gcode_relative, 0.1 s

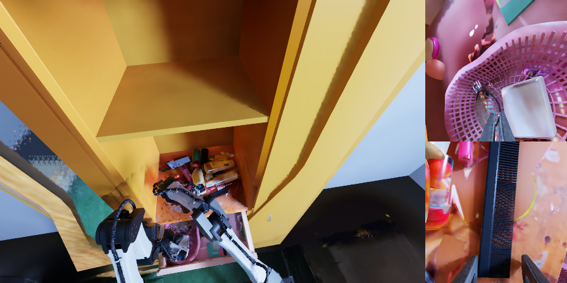R 380 35 15, 18 -47 -87, -92 -39 2, 45. L 254 116 -69, 41 -63 -66, -62 33 -71, 5. Camera -51 -45 892, 70 -4 -71, -10 -99 -3

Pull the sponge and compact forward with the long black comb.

T1 G91 G1 X-1.3 Y-0.3 Z0.2 A0.5 B-0.3 C-0.5 S44.3
T2 G91 G1 X0.0 Y0.0 Z0.0 A0.0 B0.0 C0.0 S4.6
